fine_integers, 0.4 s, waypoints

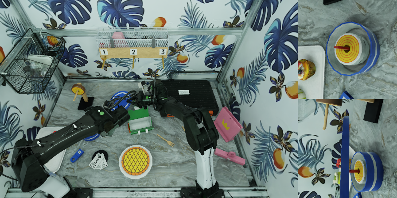R 435 46 179, 16 95 -28, 16 -30 -94, 5. L 276 187 201, 50 48 -72, 1 -84 -55, 82. Camera -127 -58 898, 63 0 -78, -1 -100 0
43519,4565,17881,-18625,-460,-2612,538,27647,18681,20085,-24844,1827,-6746,8166

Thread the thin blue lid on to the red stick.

42080,10226,17747,-18266,-835,-1333,0,27722,19113,20402,-24492,1826,-6950,8194
